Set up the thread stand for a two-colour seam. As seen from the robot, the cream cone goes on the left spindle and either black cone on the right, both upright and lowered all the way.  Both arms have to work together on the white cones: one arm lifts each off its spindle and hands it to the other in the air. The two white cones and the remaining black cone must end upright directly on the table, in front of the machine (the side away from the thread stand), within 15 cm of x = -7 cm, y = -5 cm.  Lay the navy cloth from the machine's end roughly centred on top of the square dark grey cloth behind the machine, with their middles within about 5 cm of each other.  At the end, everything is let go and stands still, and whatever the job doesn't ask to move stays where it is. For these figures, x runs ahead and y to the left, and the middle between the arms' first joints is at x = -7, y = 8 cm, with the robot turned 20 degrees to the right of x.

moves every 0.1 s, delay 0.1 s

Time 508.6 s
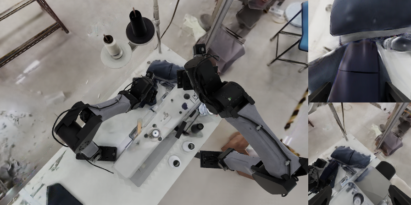C575 R535649320493571570600500510090 L488720326520583552591505458087

L507504488494490499500
L507504489494490499500
L506504489494490499500
L506504489495491499500
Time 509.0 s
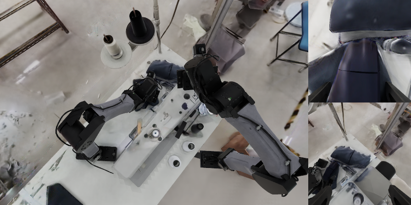C575 R535649320493571570600500510090 L489720325515584552594505466087

L506504489495492499500
L505504490495493499500
L505504490495493499500
L505504491496495498500
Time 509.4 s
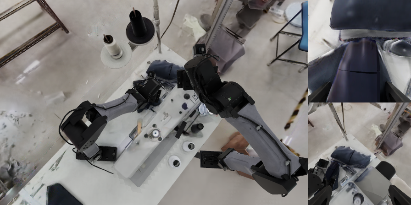C575 R535649320493571570600500510090 L490720325510586551596505472087

L504504491497497498500
L504504492497498498500
L503504492497499498500
L503503492497499498500
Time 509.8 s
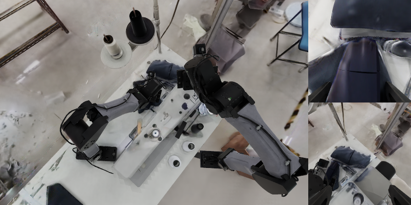C575 R535649320493571570600500510090 L490720324509586550597505475087

L503503492497499498500
L503503493497500498500
L503503494
L502503495
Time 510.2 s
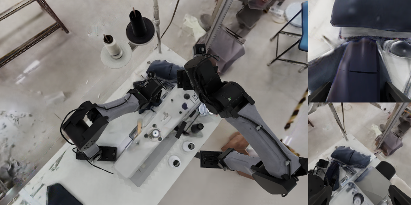C575 R535649320493571570600500510090 L490720324509586550597504476087

L502503495
L502503495
L501503495
L501503495
L501503495
L501503495
L501503495
L502503496498500500500
L503503495498499500500
L504503496498498499500
L504503497498497500500
